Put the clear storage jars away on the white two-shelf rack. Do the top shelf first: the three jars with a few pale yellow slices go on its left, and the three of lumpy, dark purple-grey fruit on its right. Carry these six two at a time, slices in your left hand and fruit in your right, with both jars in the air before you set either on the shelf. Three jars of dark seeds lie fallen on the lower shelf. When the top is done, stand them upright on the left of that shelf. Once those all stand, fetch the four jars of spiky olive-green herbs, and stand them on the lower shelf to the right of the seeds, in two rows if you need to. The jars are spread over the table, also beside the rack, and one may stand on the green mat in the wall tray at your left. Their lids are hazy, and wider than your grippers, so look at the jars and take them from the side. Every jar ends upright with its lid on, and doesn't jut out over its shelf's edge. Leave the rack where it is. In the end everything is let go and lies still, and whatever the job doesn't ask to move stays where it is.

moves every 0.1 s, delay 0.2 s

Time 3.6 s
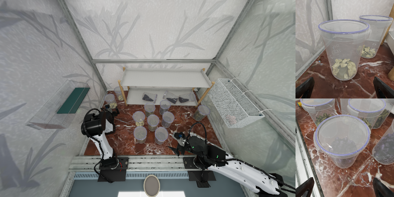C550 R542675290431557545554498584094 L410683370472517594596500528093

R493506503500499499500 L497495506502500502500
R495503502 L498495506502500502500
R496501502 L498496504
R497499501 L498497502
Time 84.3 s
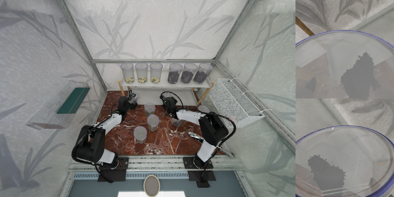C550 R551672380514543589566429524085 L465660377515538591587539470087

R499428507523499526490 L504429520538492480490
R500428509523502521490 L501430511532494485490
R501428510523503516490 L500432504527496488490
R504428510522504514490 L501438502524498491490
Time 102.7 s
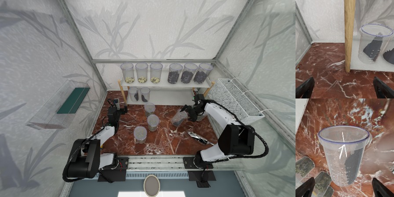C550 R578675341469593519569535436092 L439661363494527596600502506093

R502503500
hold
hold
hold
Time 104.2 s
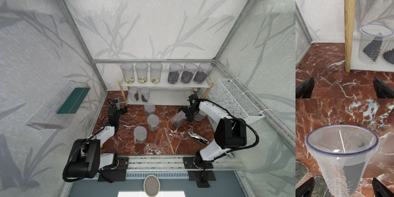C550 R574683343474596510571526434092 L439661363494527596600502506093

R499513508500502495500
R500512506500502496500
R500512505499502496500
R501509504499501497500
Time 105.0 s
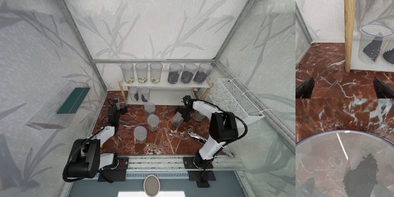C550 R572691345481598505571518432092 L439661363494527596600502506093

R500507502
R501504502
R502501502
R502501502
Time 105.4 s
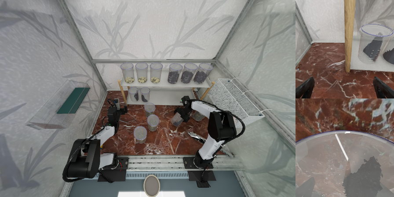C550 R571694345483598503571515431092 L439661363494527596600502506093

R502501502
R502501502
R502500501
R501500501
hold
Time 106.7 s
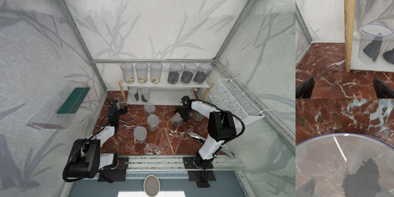C550 R572694346484599504571514431088 L439661363494527596600502506093

R498457500510497499490
R498454506519496497490
R495454510525495495490
R491458511526493494490
R488463515527493493490
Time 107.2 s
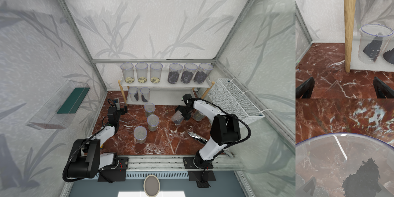C550 R572683347486598517572522435088 L439661363494527596600502506093

R488462521529494493490
R487461526531494493490
R487459530533495494490
R486458533534495494490
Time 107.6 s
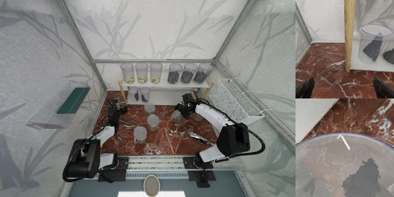C550 R567675349489592537578531446088 L439661363494527596600502506093

R485456535535495494490
R483456537536495494490
R482455538538495494490
R482457538538496494490
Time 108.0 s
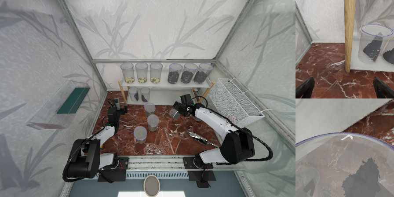C550 R562669355491582557584537460088 L439661363494527596600502506093

R482456538538496494490
R481450538540497495490
R481447538541497496490
R481447537541497497490
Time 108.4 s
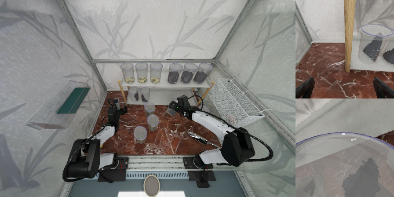C550 R557667361491568572589538474088 L439661363494527596600502506093

R480448535540497497490
R480448532540497497490
R478446529541496498490
R477441529542495499490
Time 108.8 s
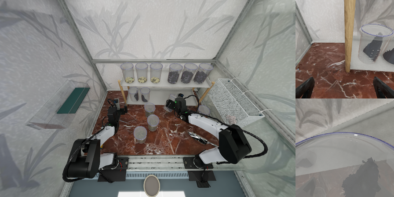C550 R551664369489548587592537491088 L439661363494527596600502506093

R475436528543495500490
R476435527544495500490
R477435524545495500490
R478438523544494499490
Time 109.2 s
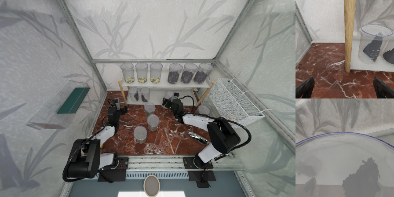C550 R544662377485526595595531507088 L439661363494527596600502506093

R477437522544493499490
R474442523541491497490
R474449523536490496490
R479453516530491497490
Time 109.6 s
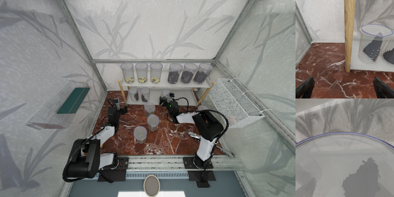C550 R536664387477503597596518522088 L439661363494527596600502506093

R480462516522491496490
R482468519517490495490
R483472520514491495490
R482477519508490493490
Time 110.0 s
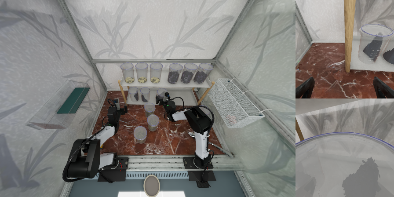C550 R529666393467495594594508533088 L439661363494527596600502506093

R482481517502489491490
R482478516501490493490
R483475515501491495490
R489477514505495499490
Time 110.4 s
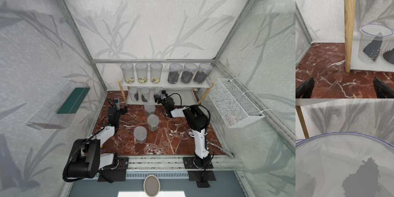C550 R524667399458501591591500542088 L439661363494527596600502506093

R493481513507498502490
R497486510507500503490
R500485507507501503490
R501483504506501502490
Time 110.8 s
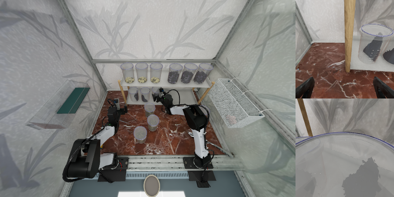C550 R520669402453507588588498547088 L439661363494527596600502506093

R501480504506501503490
R501481504505501503490
R501483504505501502490
R501486503504501502490
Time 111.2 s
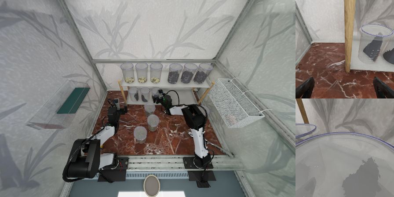C550 R520675402453512587588499548088 L439661363494527596600502506093

R501489503503501501490
R501492503
R501496503501501501490
R501498502500500500490
R501500502
R501500502
R501499502
R501500502
R501500502
R501500502
R501500502
R501500502
R501500502
R501499502
R501499502
R502499501
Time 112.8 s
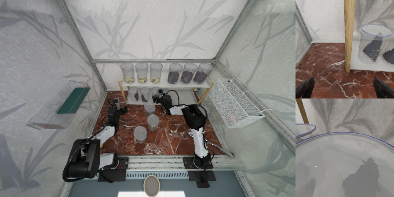C550 R520675402453513587588499548088 L439661363494527596600502506093

R502499501
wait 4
R501500500500501500514
R501500500500501500506
R501500500500501500505
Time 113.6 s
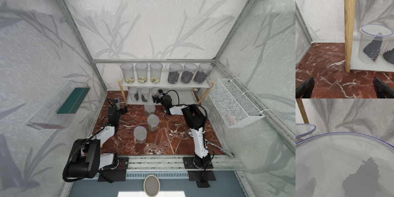C550 R520675402453513587588499548088 L439661363494527596600502506093

hold
R499497499
R499497499
R504493489502500501500
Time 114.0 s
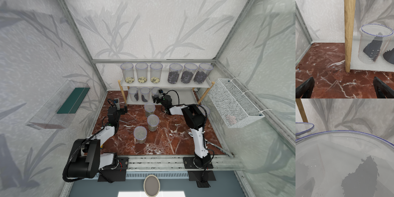C550 R521675403453513587588499548092 L439661363494527596600502506093

R510489479503499502500
R517490467502499501500
R519482462503499501500
R519476462504499502500
R516477462502498501500
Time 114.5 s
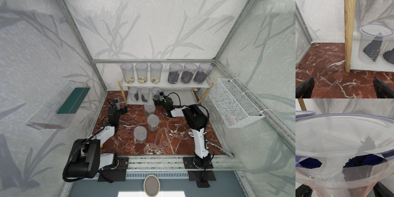C550 R524680396454517587588499547092 L439661363494527596600502506093

R514484462498497499500
R511490463495497498500
R511487462494497497500
R510484459492497497500
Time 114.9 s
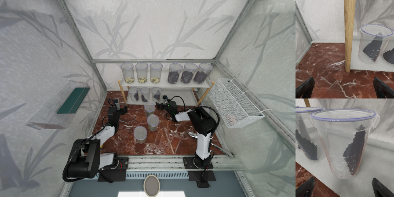C550 R530679384454521586588499547092 L439661363494527596600502506093

R510479456492497496500
R505483467494498497500
R501487466494497497500
R496493460492496496500
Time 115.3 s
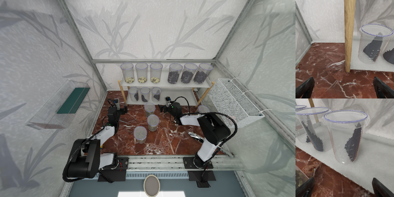C550 R535673373455528585588500547092 L439661363494527596600502506093

R495492451491495496500
R496490462494496497500
R495491463495496498500
R494499459493496497500
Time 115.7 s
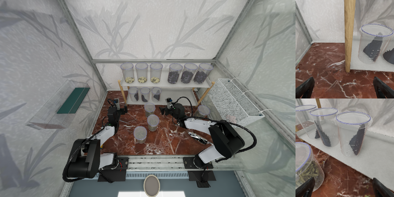C550 R535667363454533582587499549092 L439661363494527596600502506093

R491501450492494496500
R493498461494495498500
R495499462494495498500
R496504458493495497500
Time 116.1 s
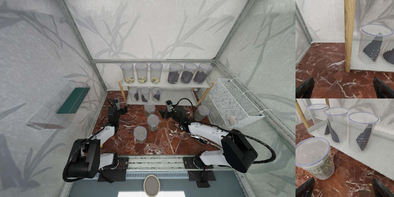C550 R532663350450537578584498554092 L439661363494527596600502506093

R493505449493493497500
R495503460495494498500
R496504462495494499500
R497506459495493499500
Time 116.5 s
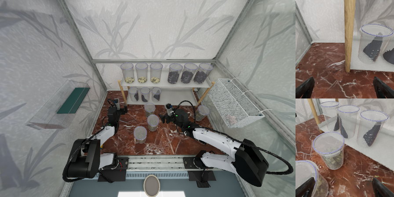C550 R531661340447540575581498558092 L439661363494527596600502506093

R494506450496491499500
R489510451498488500500
R485518455499487500500
R484524462499487500500
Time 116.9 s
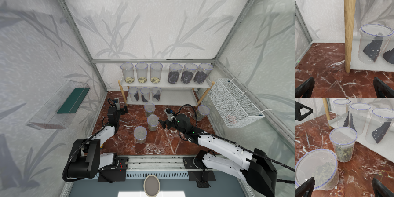C550 R529660328441541570576499565092 L439661363494527596600502506093

R487526473499490500500
R490519485501493501500
R491516491501494501500
R492515492501494501500
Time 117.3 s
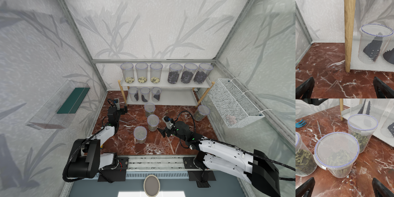C550 R526669318436546562569498573092 L439661363494527596600502506093

R492511492501495502500
R493506492501495502500
R492504494501495502500
R493504495501496502500
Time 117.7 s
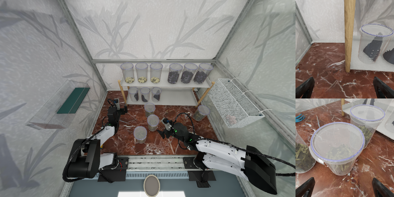C550 R525675317436548561568498573092 L439661363494527596600502506093

R493506496500496502500
R494507496500497501500
R494507496500497501500
R495505496500497502500
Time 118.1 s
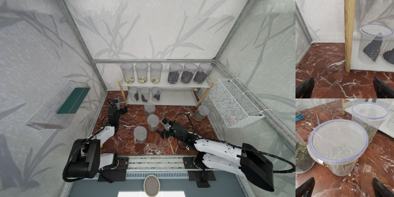C550 R524677317436548560567497574092 L439661363494527596600502506093

R496503495500497502500
R497500494500497502500
R497499495500497502500
R497499494500497502500
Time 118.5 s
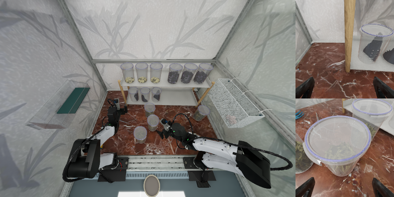C550 R524679318436549560567497574092 L439661363494527596600502506093

R497499494500497502500
R497500495500497502500
R497499496
R498498497
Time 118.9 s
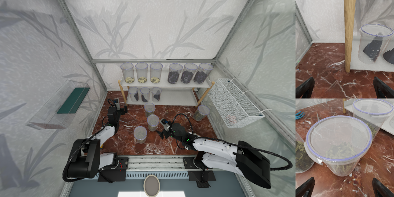C550 R524679317435548559566498575092 L439661363494527596600502506093

R498498498
R499498499
hold
hold
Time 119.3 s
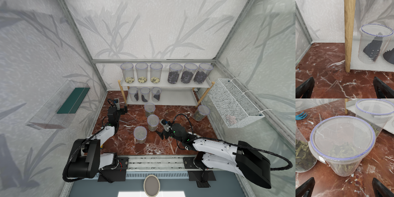C550 R523679317434547558565499576092 L439661363494527596600502506093

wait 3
R491503508504501504500
R481506516509501509500
R475509521512501513500
R475503522513501515500
R477485522515501518500
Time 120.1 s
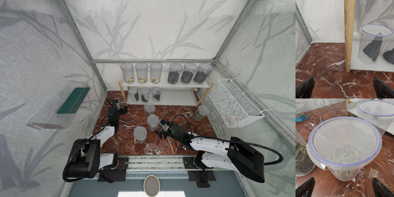C550 R520683318432545558565499576092 L439661363494527596600502506093

R478476521516501519500
R481476519514501517500
R484481517512501514500
R485481515511501512500
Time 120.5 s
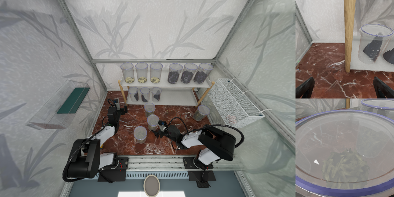C550 R515688323428533561565499576092 L439661363494527596600502506093

R488482513509501510500
R490485512507501508500
R491489511507501507500
R490493512506501507500
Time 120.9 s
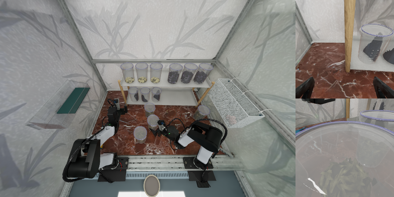C550 R511686326426522564565499576092 L439661363494527596600502506093

R491496511505501506500
R494494509504501505500
R496492507504501504500
R497493506503501503500
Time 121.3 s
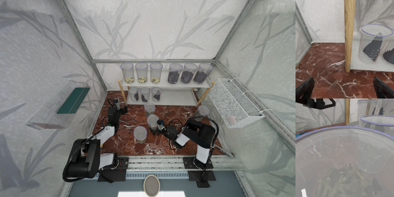C550 R509686328425516564565499576092 L439661363494527596600502506093

R498496505502501502500
R498498505
R498499505
R499500504
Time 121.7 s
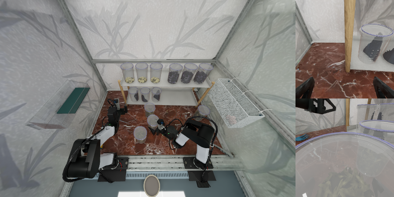C550 R508684328425514565565499576092 L439661363494527596600502506093

R500500503
R501500502
hold
hold
